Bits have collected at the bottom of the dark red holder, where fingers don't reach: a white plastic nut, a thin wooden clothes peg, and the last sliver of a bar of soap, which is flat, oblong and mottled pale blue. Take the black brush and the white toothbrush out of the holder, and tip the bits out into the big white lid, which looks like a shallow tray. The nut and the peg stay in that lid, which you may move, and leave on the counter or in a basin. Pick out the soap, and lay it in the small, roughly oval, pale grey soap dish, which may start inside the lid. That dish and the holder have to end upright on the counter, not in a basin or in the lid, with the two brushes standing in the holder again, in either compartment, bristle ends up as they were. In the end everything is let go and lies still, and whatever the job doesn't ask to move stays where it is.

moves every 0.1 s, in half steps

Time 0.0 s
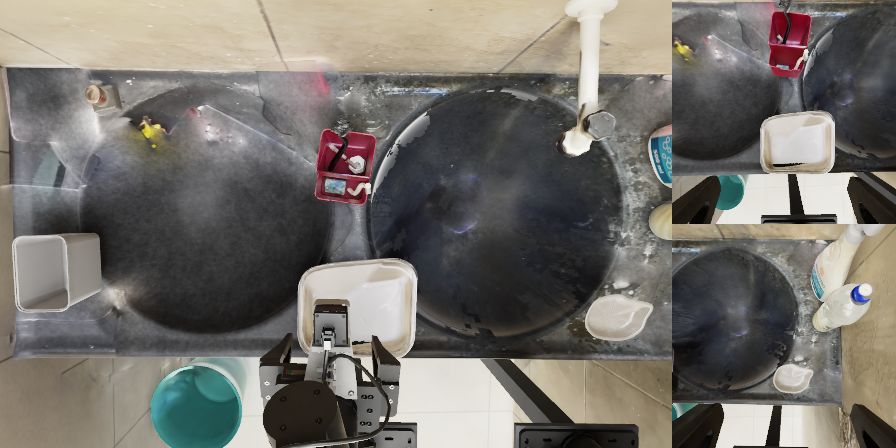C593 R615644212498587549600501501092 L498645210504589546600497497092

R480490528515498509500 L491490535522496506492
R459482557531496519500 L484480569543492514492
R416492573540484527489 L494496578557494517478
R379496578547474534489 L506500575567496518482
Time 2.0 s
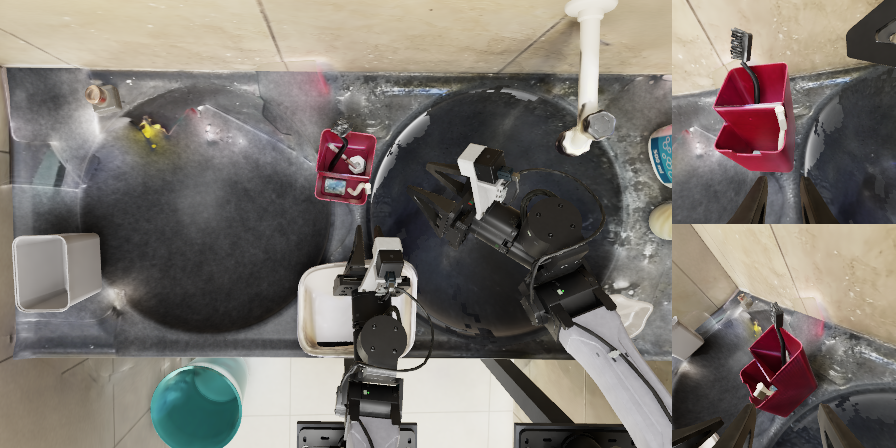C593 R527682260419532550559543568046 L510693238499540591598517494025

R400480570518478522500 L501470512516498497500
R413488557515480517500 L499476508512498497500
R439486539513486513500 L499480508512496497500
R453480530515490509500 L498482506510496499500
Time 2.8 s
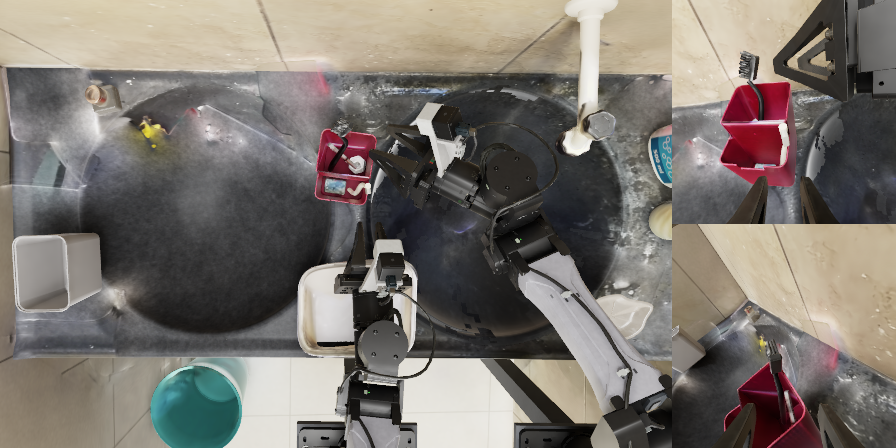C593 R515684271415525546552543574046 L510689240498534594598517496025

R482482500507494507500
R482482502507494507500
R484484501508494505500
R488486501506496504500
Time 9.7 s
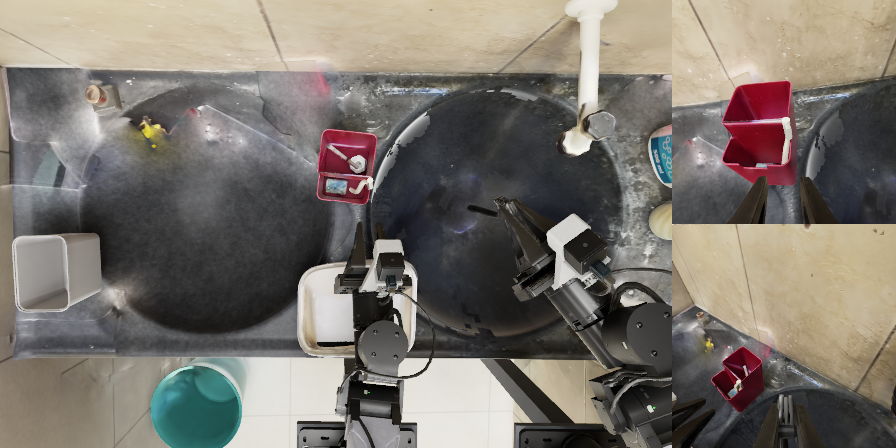C593 R551653249443527578581505558012 L510690240498534594599517496025

R500508502
R500508502
R500508500
R500508500
R498508500
R498506500
R500506500
R500506500
R498506500
R498506500 L505496516502502500500
R498506500 L509494531504504498500
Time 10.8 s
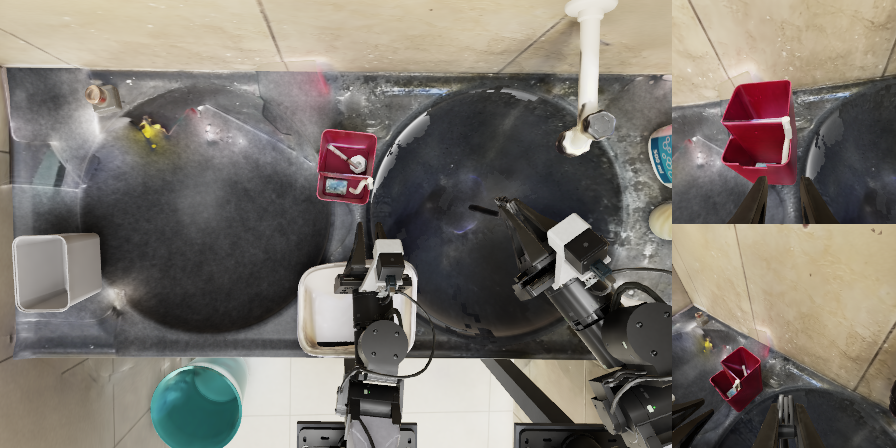C593 R551653249443527578582504558012 L510691240498536593598517496025

R500506500 L507500557
R500506500 L505490583508504499500
R500506500 L504480593512502499500
R498504500 L499478586514500497500
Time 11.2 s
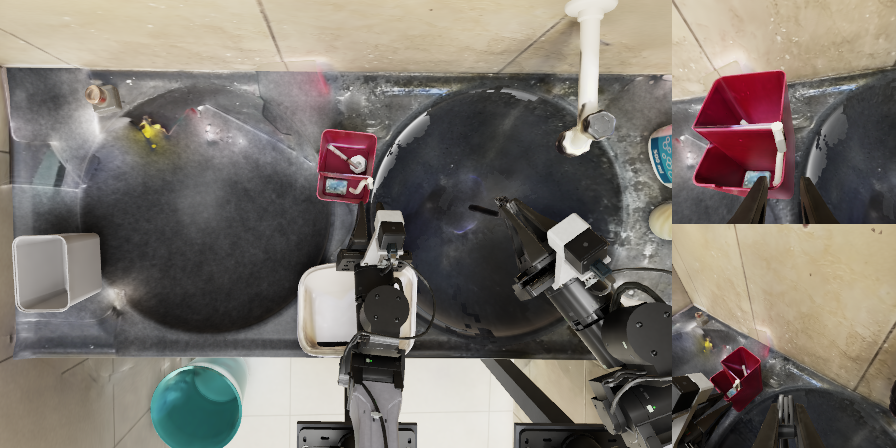C593 R551653249443527578582504558012 L511697247498540591598517495025

R500504500 L497482566512500499500
R500504500 L494486550508500499500
R500504500 L497480536510500499500
R498504500 L498476528510500499500
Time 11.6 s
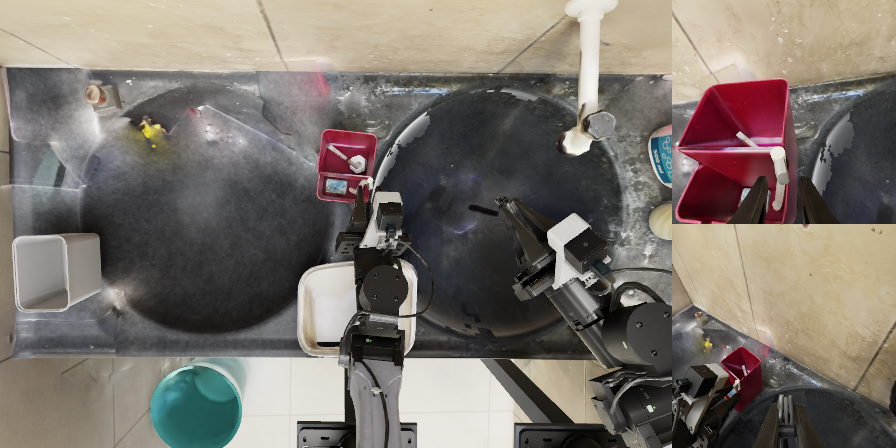C593 R551653249443527578582504558012 L510698253497540591598517496025

L500476522510502499495
L500476522510502499495
L500476522510502499493
R500504500 L498476520510502499493
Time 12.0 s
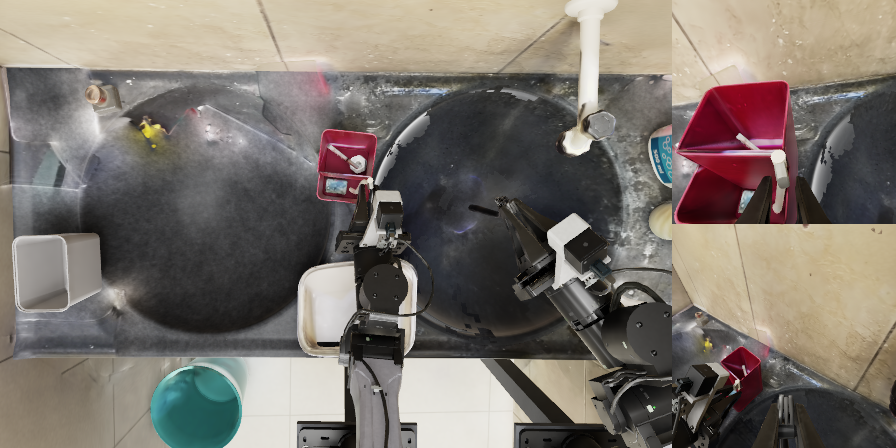C593 R551653249443527578582504558012 L510698254497539592598517496017

L500478518508502499495
L501482512506502499500
L503490506
hold
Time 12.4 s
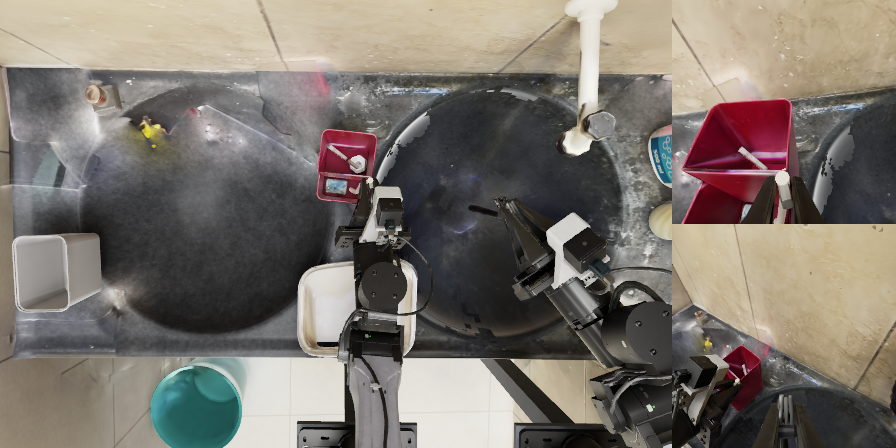C593 R551653249443527578582505558012 L510695256498536593599516496014

hold
L500502500500500500495
L498502500500500500495
hold
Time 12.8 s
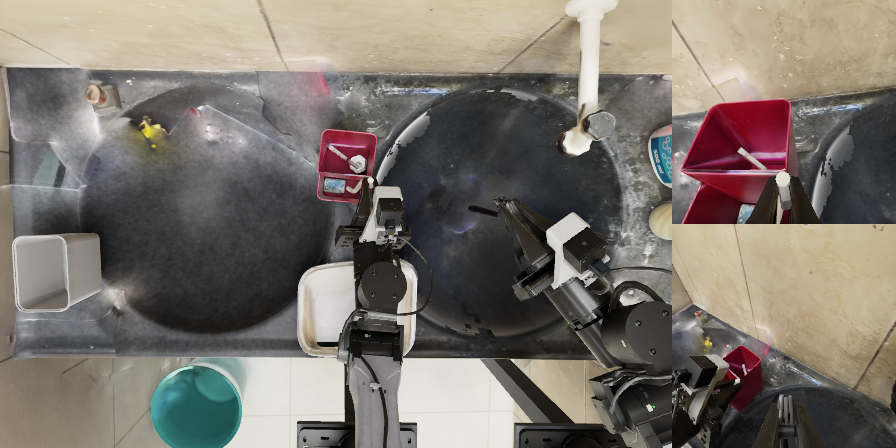C593 R551653249443528578582505558012 L510695256498536593599516495010

hold
hold
hold
L500500498500500500495
L500500498500500500495
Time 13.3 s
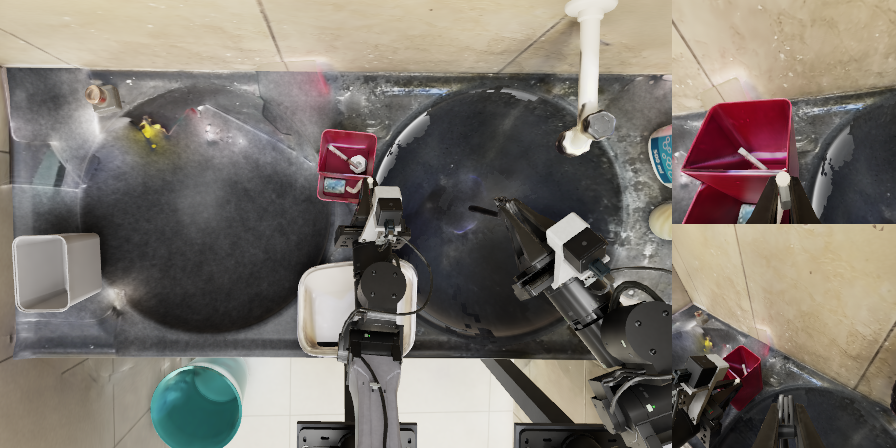C593 R551653249443528578582505558012 L510695256498536593599516495009

L500500498500500500495
L500500498500500500506
hold
L499510488488502501500
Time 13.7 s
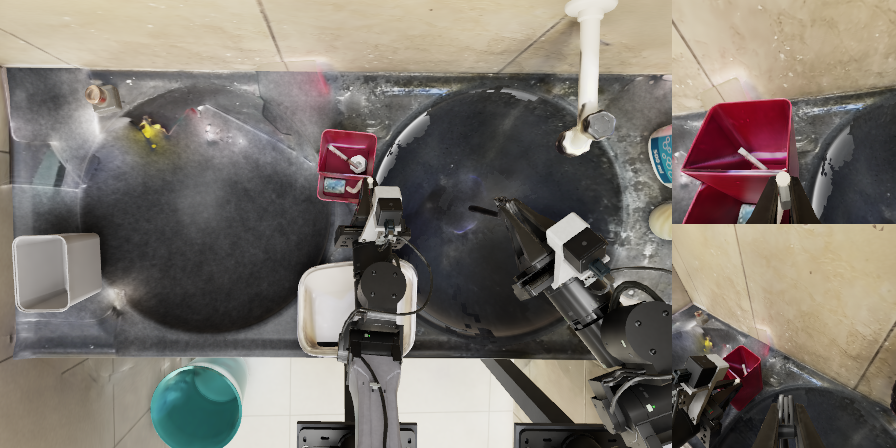C593 R551653249444528578582505558012 L510695256498536593599516495009

L498520476478504502500
L496486474478504502500
L492454473480502502500
L491410483488500501500
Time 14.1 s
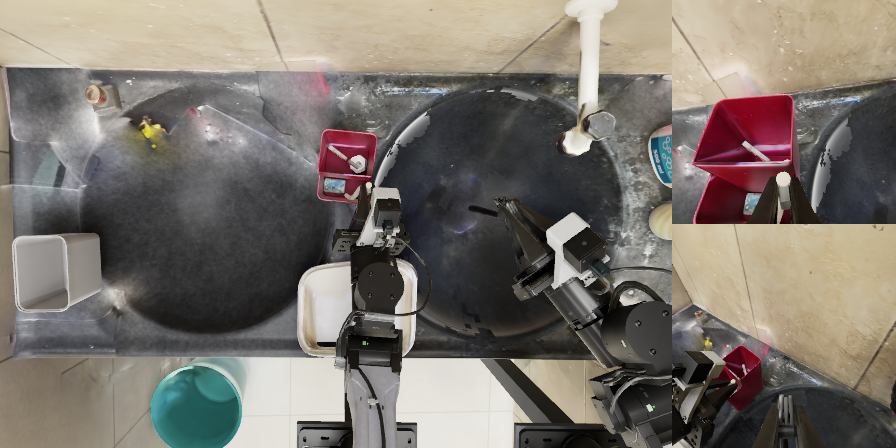C593 R551653249444528578582505558012 L509692254499542591599516494009

L493376493498500502500
L494380496500498500500
L495400492500498502500
L495434490498498502500
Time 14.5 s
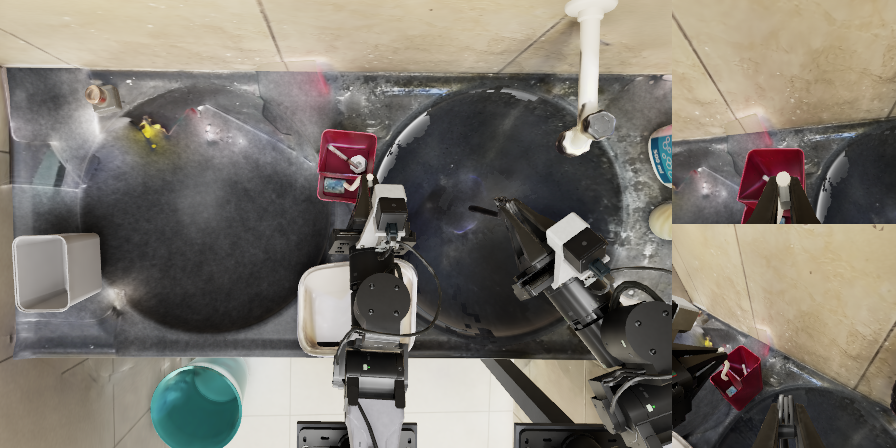C593 R551653249444528578582505558012 L509671257499535594599516495009

L495454490498498502500
L495472490
L495476490
L495478490
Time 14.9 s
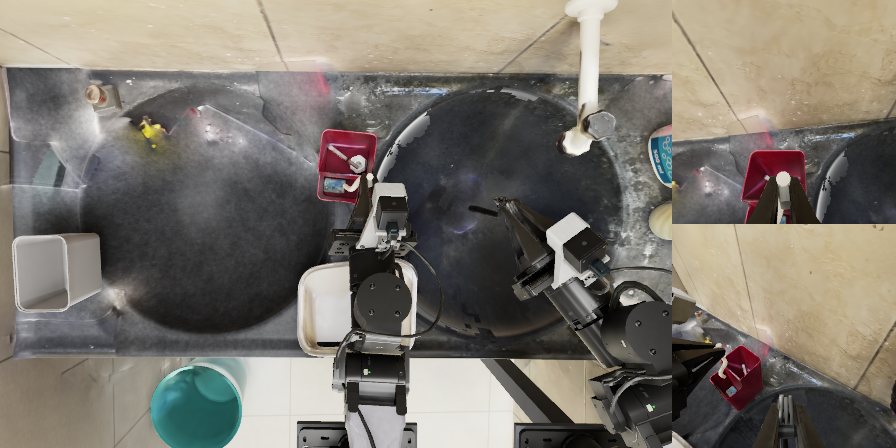C593 R551653249444528578582505558012 L508670256499537593599516495009

L497474490
L497472492
L497472492
L497474494
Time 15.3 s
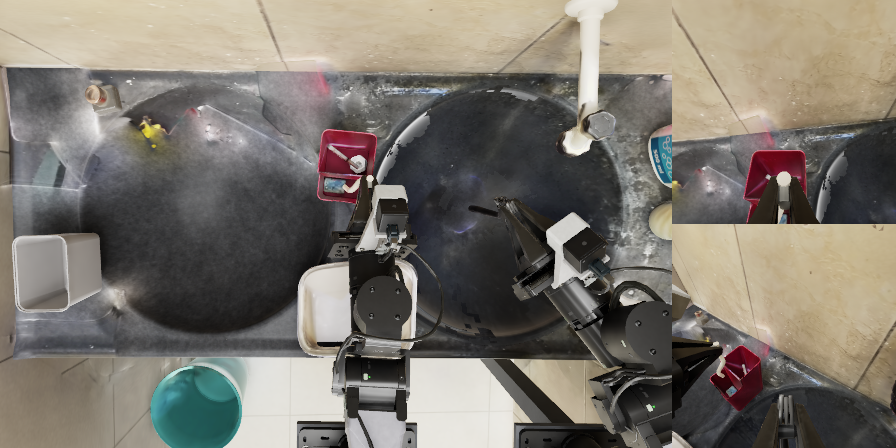C593 R551653249444528578582505558012 L508667256499536593599516495008

L496486496
hold
L498506498
L498504500
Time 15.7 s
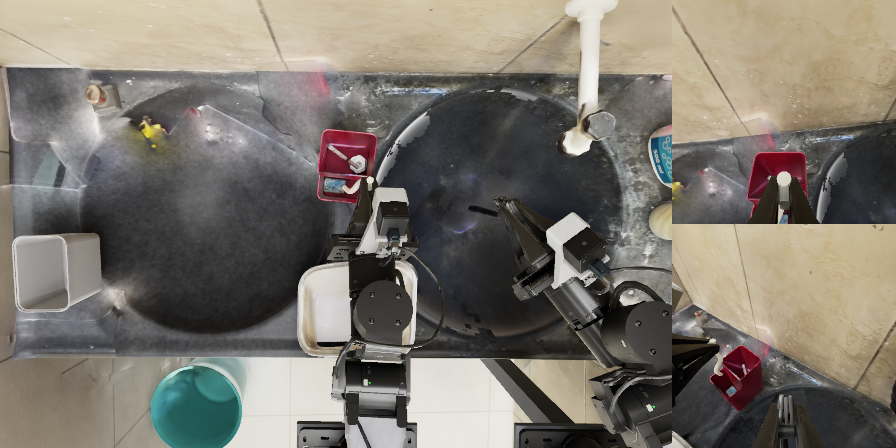C593 R551653249444528578582505558012 L508666255499536593599516495008

hold
hold
hold
L490534481477510512500
L479566462454518524500
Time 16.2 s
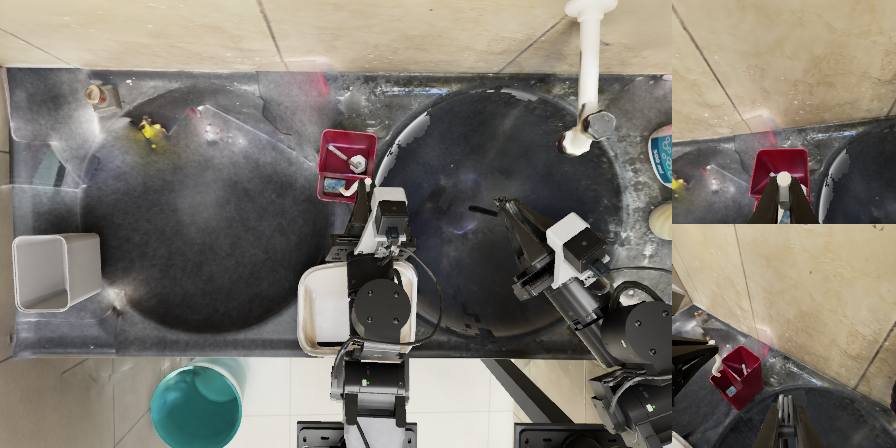C593 R551653249444528578582505558012 L506668254498541591598519494008

L435558456443520535500
L403538456441520539500
L383540462439520537500
L382566466431522534500
